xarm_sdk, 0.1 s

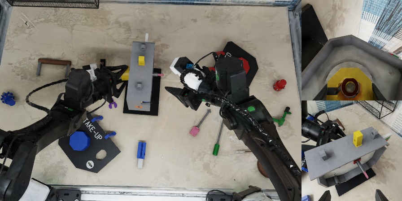R 329 -77 254, 44 73 -52, 86 -50 3, 57. L 392 79 135, 63 -69 -35, 50 2 86, 46. Camera 33 -11 1002, 30 0 -95, 3 -100 1
right.set_servo_cartesian([328.9, -76.6, 253.9, 176.9, -58.9, 62.4])
right.set_gripper_position(517)
left.set_servo_cartesian([391.7, 78.7, 135.1, 112.2, 20.9, 51.0])
left.set_gripper_position(413)

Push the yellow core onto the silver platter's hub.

right.set_servo_cartesian([328.9, -76.7, 254.0, 176.8, -58.9, 62.4])
right.set_gripper_position(524)
left.set_servo_cartesian([389.3, 78.0, 134.2, 112.5, 21.3, 50.2])
left.set_gripper_position(0)
